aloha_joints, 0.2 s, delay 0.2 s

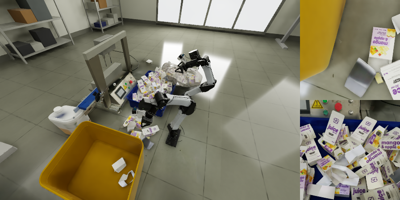R joints -9 51 107 -89 -6 -10, 143 -224 440, 85 -2 -53, 2 -100 7, 95. L joints 39 72 91 -81 1 21, 206 386 302, 37 29 -88, 35 -92 -16, 50. Camera -44 810 1017, 30 -65 -70, -91 -42 0
[0.687, 1.255, 1.596, -1.420, 0.012, 0.359, 0.53, -0.158, 0.886, 1.872, -1.553, -0.111, -0.166, 1.00]

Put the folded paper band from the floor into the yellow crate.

[0.637, 1.166, 1.488, -1.483, 0.007, 0.433, 0.53, -0.158, 0.886, 1.872, -1.553, -0.111, -0.166, 1.00]
